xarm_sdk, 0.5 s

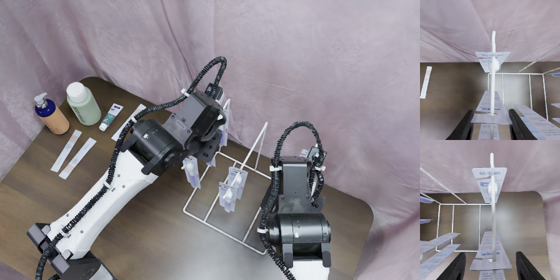R 353 -88 300, 56 0 -83, -1 -100 -1, 56. L 391 139 301, 59 0 -81, 0 -100 0, 40. Camera 64 -43 1063, 38 20 -91, 46 -89 0
right.set_servo_cartesian([353.3, -87.5, 299.5, -179.5, -34.0, -0.9])
right.set_gripper_position(505)
left.set_servo_cartesian([391.0, 139.0, 300.8, -179.9, -36.0, -0.2])
left.set_gripper_position(366)

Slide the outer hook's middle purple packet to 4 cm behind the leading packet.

right.set_servo_cartesian([388.6, -85.5, 311.0, -178.2, -39.4, -1.0])
right.set_gripper_position(709)
left.set_servo_cartesian([361.4, 140.8, 301.8, -179.5, -32.9, -0.7])
left.set_gripper_position(317)
